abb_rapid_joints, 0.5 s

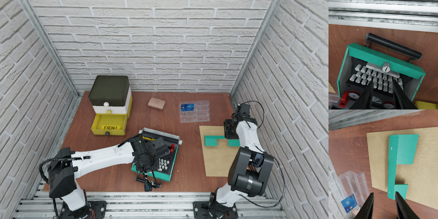R joints -20 91 69 -44 -6 73, 355 -415 120, 40 -5 -92, -92 1 -40, 36. L joints -63 99 79 -62 -1 113, 157 -2 106, 6 -12 -99, -7 99 -12, 36. Camera -124 -56 905, 63 -1 -78, 0 -100 1
T_ROB_R: MoveAbsJ [-19.7,90.6,68.8,-44.5,-5.6,72.6], vmax, fine, tool0;
T_ROB_R: g_MoveTo 36.2;
T_ROB_L: MoveAbsJ [-63.5,99.3,78.8,-61.8,-0.7,112.8], vmax, fine, tool0;
T_ROB_L: g_MoveTo 35.8;

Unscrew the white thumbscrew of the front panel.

T_ROB_R: MoveAbsJ [-19.7,90.6,68.8,-44.5,-5.7,72.5], vmax, fine, tool0;
T_ROB_L: MoveAbsJ [-63.3,104.0,79.3,-62.4,-0.7,112.9], vmax, fine, tool0;
T_ROB_L: g_MoveTo 34.5;
